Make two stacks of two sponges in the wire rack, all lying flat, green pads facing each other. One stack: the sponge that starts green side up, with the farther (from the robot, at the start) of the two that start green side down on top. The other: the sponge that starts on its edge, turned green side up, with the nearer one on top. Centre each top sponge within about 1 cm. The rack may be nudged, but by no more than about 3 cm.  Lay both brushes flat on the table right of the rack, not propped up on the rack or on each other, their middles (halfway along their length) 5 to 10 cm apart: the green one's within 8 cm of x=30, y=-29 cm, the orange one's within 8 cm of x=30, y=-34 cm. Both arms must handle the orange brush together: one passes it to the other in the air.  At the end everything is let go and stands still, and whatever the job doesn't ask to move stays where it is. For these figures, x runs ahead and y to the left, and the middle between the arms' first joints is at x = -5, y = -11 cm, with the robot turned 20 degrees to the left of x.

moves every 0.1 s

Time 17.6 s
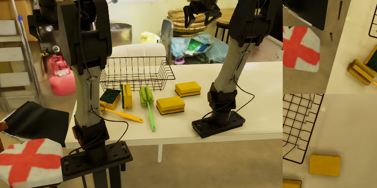C532 R558566484485590542592498538092 L430565432481588544593502537092

R499505496500495500500 L507505501500501500472
R497510492500490500500 L515510502500502500472
R494515486500483500500 L526516503499503499486
R493513481503477501500 L533516502500503500500
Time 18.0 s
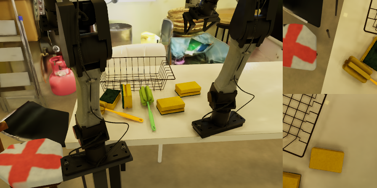C532 R557572482482592535589499546092 L436570433484589542595501533065

R493513479504474502500 L536517502501502500500
R492513479504472502500 L535518501501501500500
R490514479504471502500 L534519501500501500500
R490515480504470502500 L533520502500501500500
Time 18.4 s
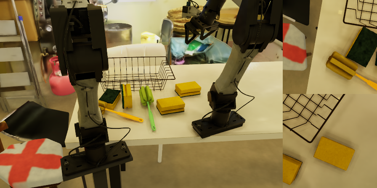C532 R556580474474592528574501567092 L449577434488590543597501526065

R490515480505470502500 L533520502500500500500
R490515480505470503500 L532520502500500499500
R490515480505470503500 L532520502501499499500
R490516481505470503500 L532520502501500500500
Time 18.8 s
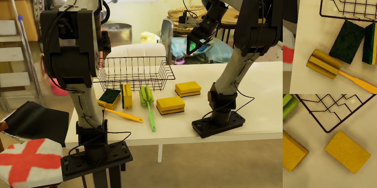C532 R553588467466592518553503585092 L461585436491590542598501521065

R491516481505470503500 L533520502500500500500
R491516481505471503500 L532519502500500500500
R491516481505471503500 L531520503501499500500
R491517480505471503500 L531523504500499500500
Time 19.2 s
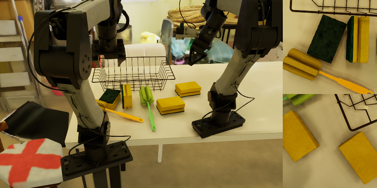C532 R551596461462592507528504596092 L473592437493590542599500515065

R490517480505470503500 L530526505499499500500
R489518480505470503500 L529528505498500500500
R488519481506470503500 L525531507
R488519482505471504500 L520531508499499500500
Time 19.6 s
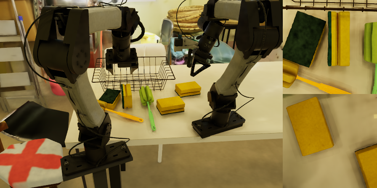C532 R549604454462592496500505600092 L484601439495591542599500513065

R490511488505479504500 L511523505
R489511490505481504500 L503520505
R488513492504482504500 L500518507
R489515490503483503500 L499520507
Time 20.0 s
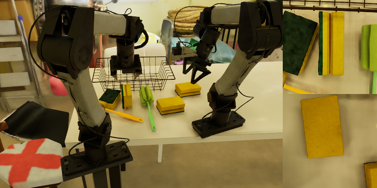C532 R547609451462592491483503599092 L486607442495591542599499513065

R491510493502487503500 L497516504
R491508496501492503500 L497509502
R491507498501495503500 L497504501
R491508498501497503500 L497503501
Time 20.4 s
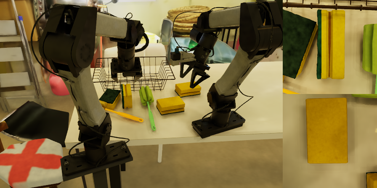C532 R545613449463592489474501596092 L486610442495591541599499513065

R492507497500498503500 L497503501
R492506497 L497502500
R492506498 L497501501
R492506498 L498501501
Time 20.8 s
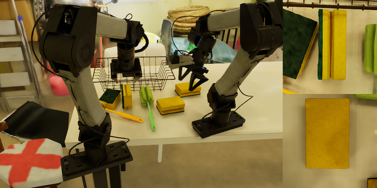C532 R544616449463592489472500596092 L486611442494591541599500514065

R493503498
R494500498
R494498499
R495498499
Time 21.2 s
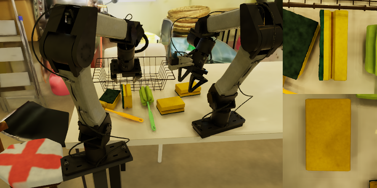C532 R544617448463592489472501596092 L486611442494591541599500514065

R495498499
R495498500
R495499500
R497499499
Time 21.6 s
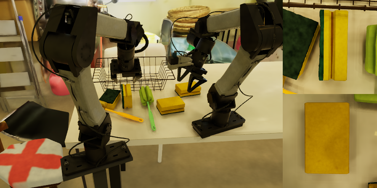C532 R543616448461591489472500596092 L486611443494591541599500514065

hold
hold
hold
hold
L501508503
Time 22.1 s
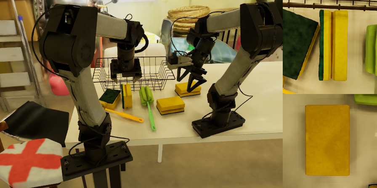C532 R542616448460591488472500596092 L486611443494591541599500514065

L501516506
L501529508499501501500
L501536509
L501539510
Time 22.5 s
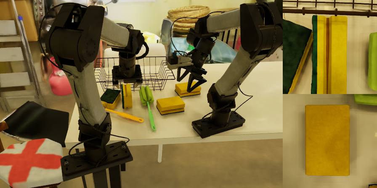C532 R542616448460591488472500596092 L486621447494590543599500514065

L500539510
L500534509
L500529507498502500500
L500517504498502500492
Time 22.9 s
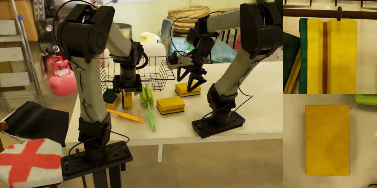C532 R542616448460591488472500596092 L486632451493591542599501514063

L501508500498502499492
L503502500499501498490
L504500500500501498493
L504500499500501498489
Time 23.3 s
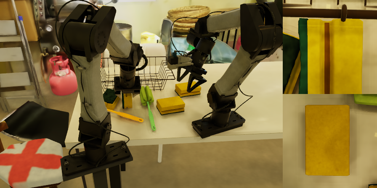C532 R542616448460591488472500596092 L485633451493591541599502513050

L503501499499501498492
L503500499499501499470
L502500500500501499473
L501500500500500499487
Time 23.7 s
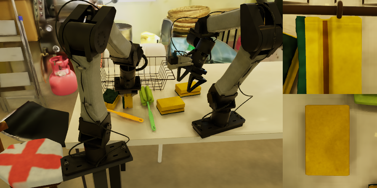C532 R542616448460591488472500596092 L486634451494591541599501512030

L501500500500500500489
L501500500500500500489
L500499500500500500489
L507482499503500499490
L513465497505501498490
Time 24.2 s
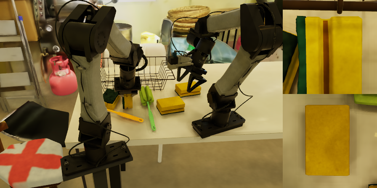C532 R542616448460591488472500596092 L486634450494591540599501512030

L515452494506500498490
L518445497508499497490
L513457503508498497490
L507472506507497498490
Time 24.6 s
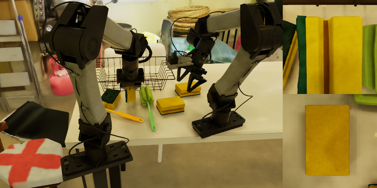C532 R542616448460591488472500596092 L490622446496591541599499510030

L503484506506497499490
L503486505505498499490
L503486505505499499490
L503486505505499499490
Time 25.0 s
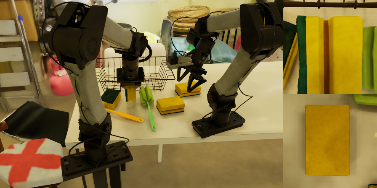C532 R542616448460591488472500596092 L490621446496591542599499511030

L503488505504499500490
L502491504503499500490
L501496502
hold
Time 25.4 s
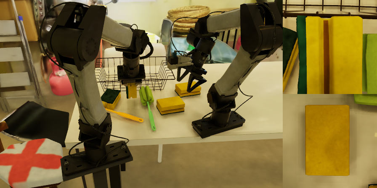C532 R542616448460591488472500596092 L491619448496589545599498512030

hold
hold
L500491500
L500482500
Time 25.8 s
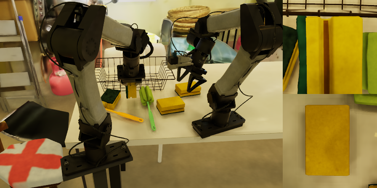C532 R542616448460591488472500596092 L490618447495590543599499512030

L501469502
L501461504
L500458508502500501490
L498458511502500503490
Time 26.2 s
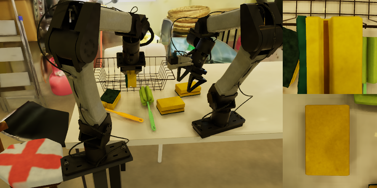C532 R543616448460591488472500596092 L490604448495590544599499512030

L494469521501500509490
L490482530500499515490
L485501537497499521490
L481511539496500524490
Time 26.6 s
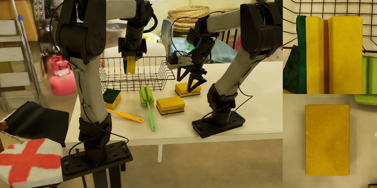C532 R543616448460591488472500596092 L489595456486588546599509514030

L478515541496500526490
L476515541496500527490
L474516541495500529490
L472517541495500529490
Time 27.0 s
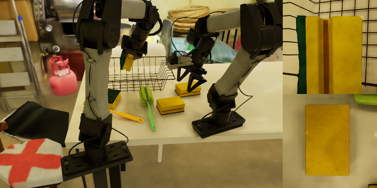C532 R543616448460591488472500596092 L485599470463582543593535513030

L471519540494500530490
L470520539493500530490
L470522537492500531490
L470523535492500531490
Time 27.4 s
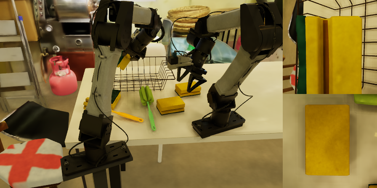C532 R543616448460591488472500596092 L480604483442571541580559511030

L471528531492500529490
L473532527491499528490
L477539520493499522490
L480542514494499517490
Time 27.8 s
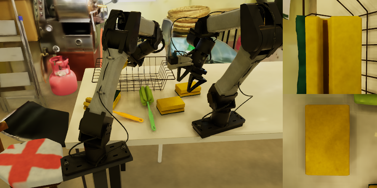C532 R543616448460591488472500596092 L475612492428558538565576508030

L483533507495499512490
L483534500494499509490
L485536498494499507490
L485540496492499507490
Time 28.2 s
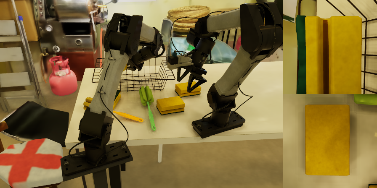C532 R543616448460591488472500596092 L475617495425553540561579510030

L485541495491499506490
L485535494492499506490
L485531493492499505490
L486529493493499505490
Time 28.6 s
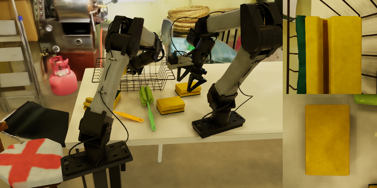C532 R543616448460591488472500596092 L474621495425553539560579509030

L486530493493499504490
L486532493492498505490
L486532493492498505490
L486532493492498504490
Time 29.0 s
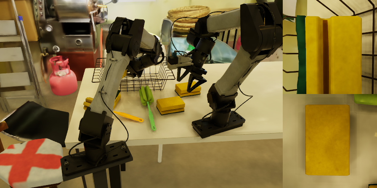C532 R543616448460591488472500596092 L474625495424553539559580507030

L487526494494499504490
L487523494494499503490
L486522493493499504490
L486520493493498504490
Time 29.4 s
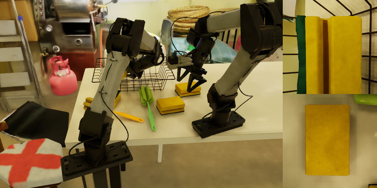C532 R543616448460591488472500596092 L474626495425553539560580508030

L486520493493498504490
L486520493493498504490
L488518493494499503490
L493512495496500502490
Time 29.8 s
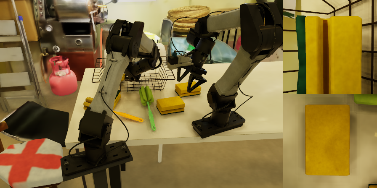C532 R543616448460591488472500596092 L471630493423553535558582505030

L498505498
hold
hold
hold
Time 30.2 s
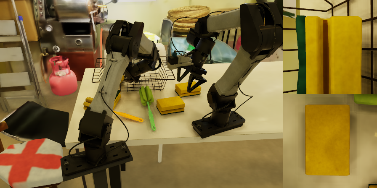C532 R543616448460591488472500596092 L471631493422552535557582504030

hold
hold
hold
R495505498 L500500500500500500524
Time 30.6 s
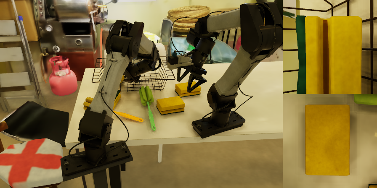C532 R542616448460591488472500596092 L471631493422552535557582504034

R491510496 L500499500500500500524
R486519493 L501499500500500500516
R484524492499503499500
R484527491498504499500 L513493503501500500500
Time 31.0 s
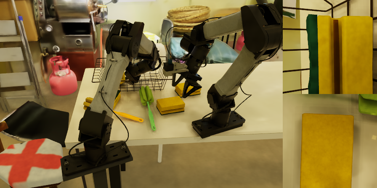C532 R537623447460591490469497595092 L471631493422552535557582503053

R485528491497505499500 L526487507502501499500
R486529492497505498500 L538483511505500498500
R488530492496505497500 L549480510507500497500
R493523493495505497500 L542485508508500496500
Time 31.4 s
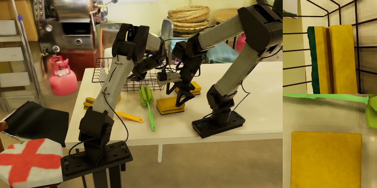C532 R532631445459591491469496595092 L478627494421552533555583499053

R495520494496504497500 L525478505509499495500
R494519496497503498500 L509469500507499495500
R496515497497503498489 L501461493507500492534
R500510497497503498489 L498453487507502488534
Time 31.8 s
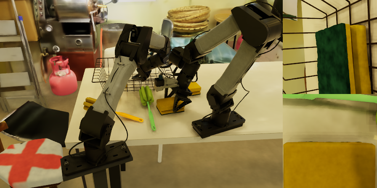C532 R530637444460591490472498596085 L483623492423553536557582501078

R500505499498502499488 L495450477508504484516
R500504499498501499493 L492455472507506482500
R500503499499501499490 L487469466503507481500
R500503499499501499492 L486482463500509481500
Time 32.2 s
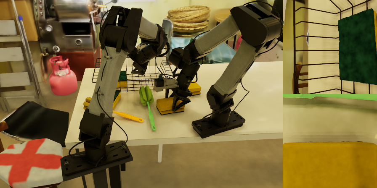C532 R530637443460591490473499596070 L480613484434561545570571505086

R500502499499501499470 L486490462499510480500
R500502500499500499473 L489493461498510479500
R500501500500500499487 L491493462499511479500
R500500500500500500489 L493493463500511478500
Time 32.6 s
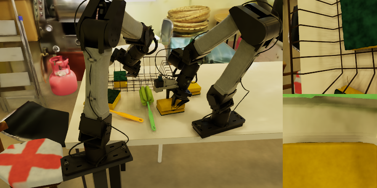C532 R530638443461591489473500596054 L473612471450572549582557500086

R500500500500500500489 L494494463500511478500
R500499501500500500489 L494494463500512478500
R499485505502500501490 L496495464500512478500
R498471510503501502490 L497495465500512477500
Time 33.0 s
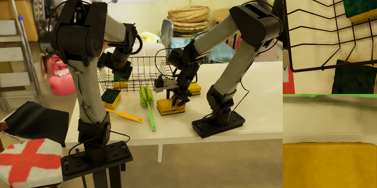C532 R531637442463592487473503596054 L467612457468580551591541494086

R496471513505501503490 L504495478501510482500
R496465518507500505490 L504495478501511482500
R503462517505500504490 L503497472500512481500
R501468516506499504490 L498496465500512479500
